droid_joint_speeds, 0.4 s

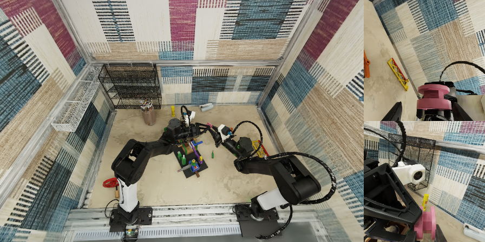R joints 20 87 25 70 -23 -10, 358 -107 230, 73 67 12, 64 -74 21, 20. L joints -35 110 62 48 44 -65, 362 -80 226, 21 -98 -1, -39 -10 92, 57. Camera -111 61 889, 62 -2 -78, -3 -100 0

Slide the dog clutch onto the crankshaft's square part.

[0.00, 0.00, 0.00, 0.00, 0.00, 0.00, 1.00, 0.00, 0.01, -0.01, 0.04, -0.01, -0.02, 0.39]
